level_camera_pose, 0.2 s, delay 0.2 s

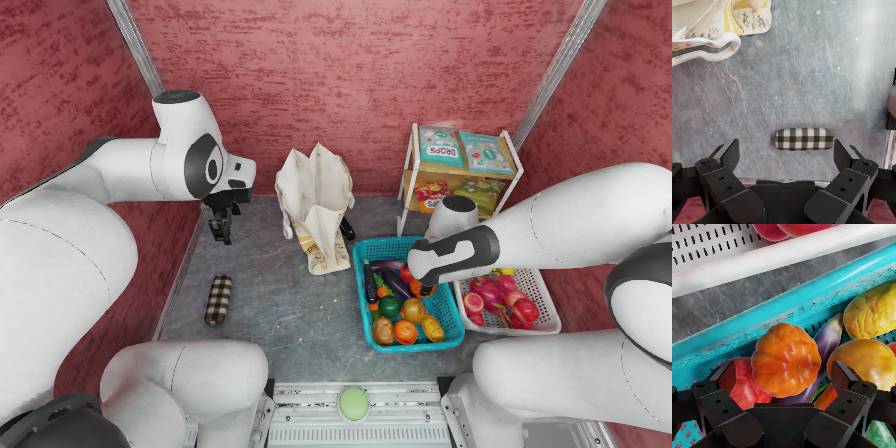R 281 778 426, 2 100 -3, -33 -2 -94, 85. L -243 552 445, 1 100 1, 3 1 -100, 85. Camera 870, 1 77 64, 100 -1 0
R570695356502600497467498406085 L439638361501600501503501400085

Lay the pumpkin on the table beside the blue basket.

R570699356502600497467498406085
